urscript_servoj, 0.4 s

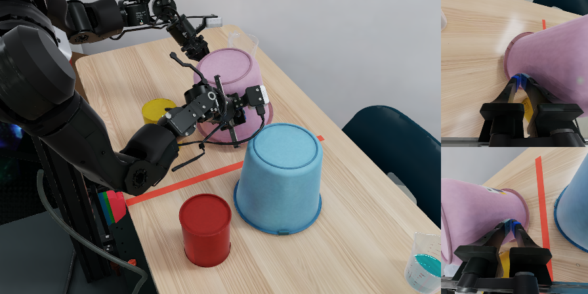R joints 25 2 -35 71 55 -30 -29, 394 34 126, 64 38 -66, -7 -83 -55, 0. L joints -34 -36 16 55 -60 -19 59, 402 232 132, 48 -41 -78, -16 -91 38, 0. Camera 54 -620 746, 29 65 -70, 92 -40 0
servoj([0.4295, 0.0282, -0.6176, 1.2442, 0.9556, -0.5286, -0.5000]) # right
rq_move(255) # right
servoj([-0.5943, -0.6341, 0.2799, 0.9538, -1.0492, -0.3391, 1.0354]) # left
rq_move(255) # left

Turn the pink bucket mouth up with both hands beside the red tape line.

servoj([0.3152, 0.1338, -0.6747, 1.4670, 1.0123, -0.3679, -0.4229]) # right
servoj([-0.3896, -0.6728, 0.1837, 1.2260, -1.1655, -0.4245, 0.9627]) # left
